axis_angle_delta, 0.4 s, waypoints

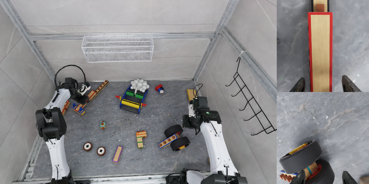R 266 -346 175, 32 -7 -94, -16 -99 2, 52. L 538 313 48, 34 -23 -91, -52 -85 2, 53. Camera -67 -30 912, 61 -4 -79, -5 -100 2

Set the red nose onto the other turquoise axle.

right position: 0.0 0.0 0.0; rotation: -0.89 0.30 -0.34 0.1; gripper: 5.3
left position: 0.9 -0.3 -1.8; rotation: 0.84 -0.32 0.44 0.6; gripper: 5.4
